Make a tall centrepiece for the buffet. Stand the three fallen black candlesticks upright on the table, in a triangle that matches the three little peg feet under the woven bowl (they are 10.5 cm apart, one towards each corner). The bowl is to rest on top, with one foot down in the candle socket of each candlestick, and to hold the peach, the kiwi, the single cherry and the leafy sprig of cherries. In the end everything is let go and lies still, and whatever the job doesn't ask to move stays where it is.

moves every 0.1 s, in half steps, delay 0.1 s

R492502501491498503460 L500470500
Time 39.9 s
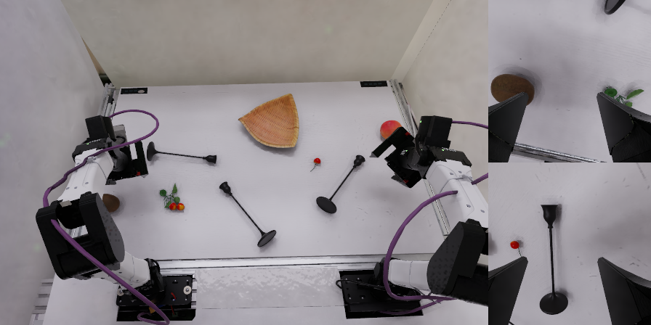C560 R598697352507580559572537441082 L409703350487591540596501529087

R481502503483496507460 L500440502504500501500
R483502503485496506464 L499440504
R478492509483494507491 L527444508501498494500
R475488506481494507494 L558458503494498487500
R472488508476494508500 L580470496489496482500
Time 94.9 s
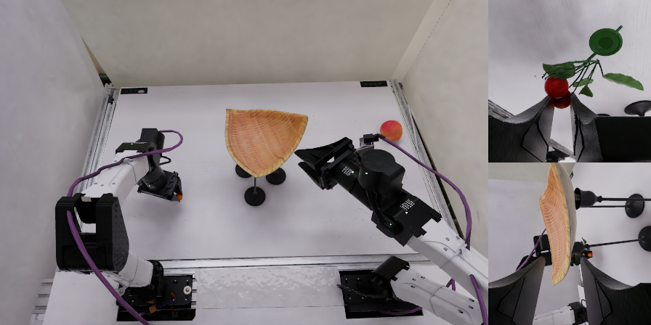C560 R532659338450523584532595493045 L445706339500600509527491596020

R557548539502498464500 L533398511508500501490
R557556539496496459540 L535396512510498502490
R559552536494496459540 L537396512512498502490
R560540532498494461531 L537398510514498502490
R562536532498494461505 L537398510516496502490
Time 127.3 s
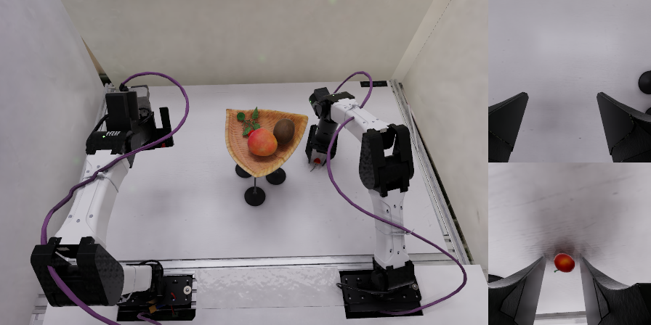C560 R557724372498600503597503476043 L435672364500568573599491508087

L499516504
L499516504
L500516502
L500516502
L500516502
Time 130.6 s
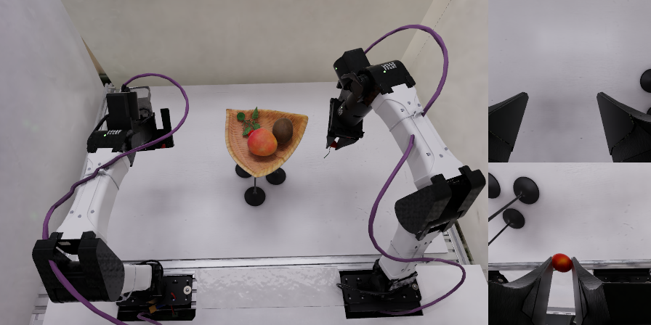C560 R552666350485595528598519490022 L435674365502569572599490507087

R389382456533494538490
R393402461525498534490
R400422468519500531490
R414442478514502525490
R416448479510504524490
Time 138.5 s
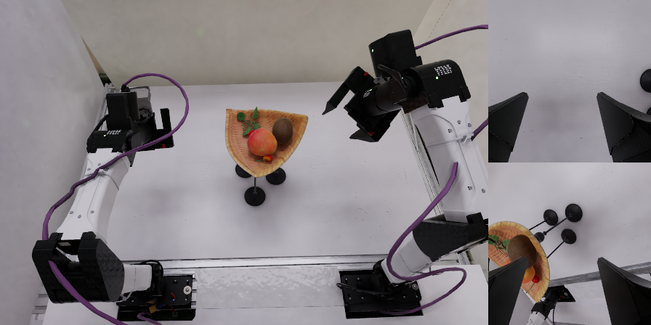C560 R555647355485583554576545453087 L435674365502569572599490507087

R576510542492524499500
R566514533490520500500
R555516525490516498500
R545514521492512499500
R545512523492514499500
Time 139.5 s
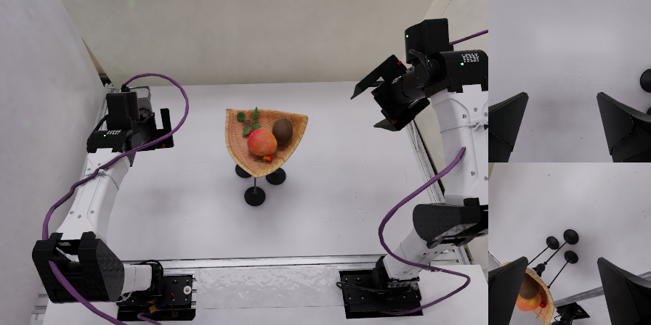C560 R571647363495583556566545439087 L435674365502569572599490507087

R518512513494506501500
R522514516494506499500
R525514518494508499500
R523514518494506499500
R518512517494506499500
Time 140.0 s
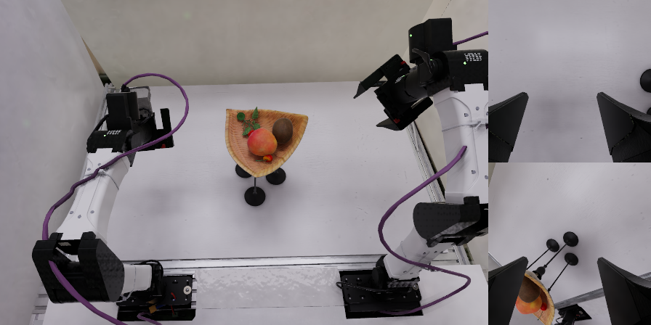C560 R573647364496583555564544438087 L435674365502569572599490507087

R516510513494504499500
R513510510494504499500
R513512508494504501500
R513514506492504501500
R511514506492502499500
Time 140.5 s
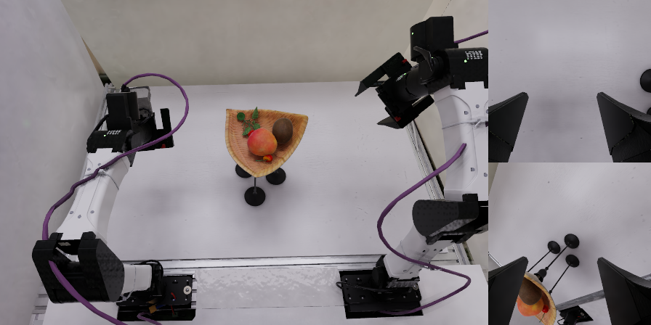C560 R575648366497584555563544436087 L435674365502569572599490507087

R506510503
R500504498
R499498496
R499496496
hold
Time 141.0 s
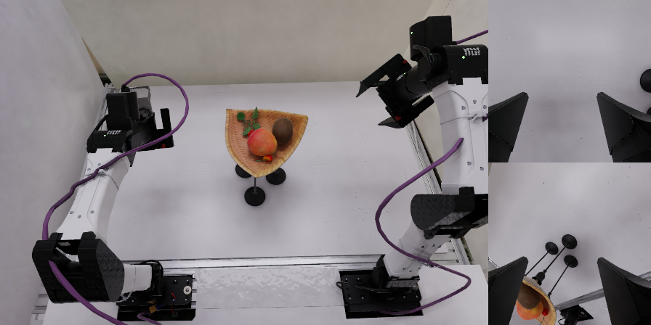C560 R575649366497585553563542435087 L435674365502569572599490507087

hold
hold
hold
hold
hold
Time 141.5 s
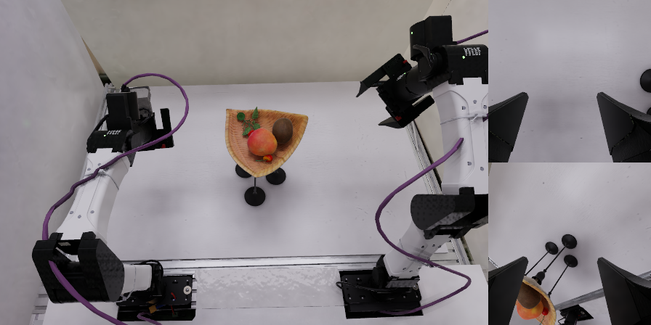C560 R575649366497585553563542435087 L435674365502569572599490507087

hold
hold
hold
hold
hold
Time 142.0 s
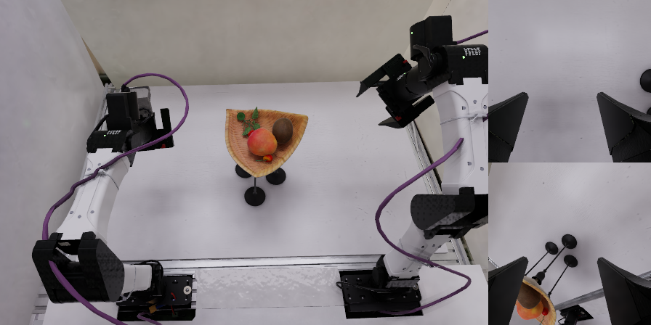C560 R575649366498585553563542435087 L435674365502569572599490507087

hold
hold
hold
hold
hold
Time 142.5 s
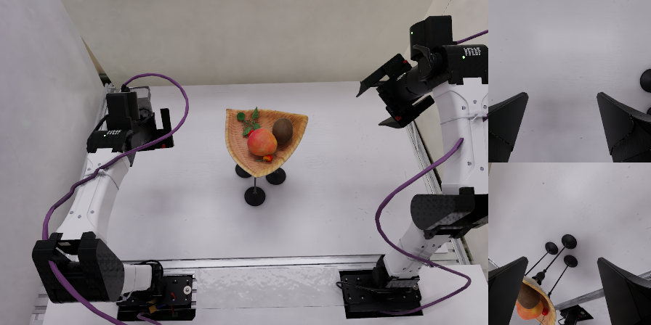C560 R575649366498585553563542435087 L435674365502569572599490507087

done
